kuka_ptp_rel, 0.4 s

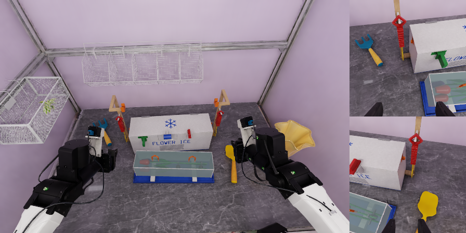R joints 16 54 53 -33 4 2, 300 -236 248, 81 16 -56, 20 -98 0, 27. L joints -13 50 51 -35 -4 -3, 290 242 247, 81 -13 -57, -16 -99 0, 60. Camera -62 11 809, 67 -3 -74, -5 -100 -1

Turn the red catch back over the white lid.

END
